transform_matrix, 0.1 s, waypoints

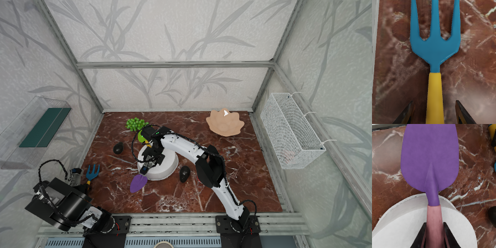R 242 131 119, -24 44 -86, 36 87 35, 21. L 161 469 21, 50 -1 -86, 6 -100 4, 51. Camera -126 -63 886, 64 0 -76, 0 -100 0
right matrix: -0.902 0.359 -0.241 0.242 0.227 0.867 0.444 0.131 0.368 0.346 -0.863 0.119; gripper: 0.021
left matrix: 0.863 0.055 0.503 0.161 0.068 -0.998 -0.007 0.469 0.501 0.041 -0.864 0.021; gripper: 0.051

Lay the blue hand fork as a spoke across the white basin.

right matrix: -0.902 0.363 -0.232 0.244 0.240 0.870 0.430 0.130 0.358 0.332 -0.873 0.107; gripper: 0.009
left matrix: 0.863 0.042 0.503 0.163 0.056 -0.998 -0.012 0.468 0.502 0.038 -0.864 0.016; gripper: 0.050
